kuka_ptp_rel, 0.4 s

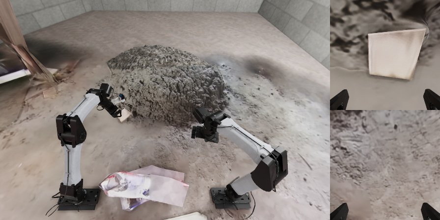R joints 30 90 77 -72 7 43, 266 -268 153, 15 -5 -99, -23 -97 2, 94. L joints -9 135 124 -65 9 36, 507 296 88, 22 -19 -96, -72 -69 -3, 93. Camera -94 -36 872, 62 -2 -79, -1 -100 1

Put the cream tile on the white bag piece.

R: GRIP(94.1)
L: PTP_REL {A1 0.01, A2 -0.03, A3 -0.09, A4 0.26, A5 -0.14, A6 0.06}
L: GRIP(93.9)
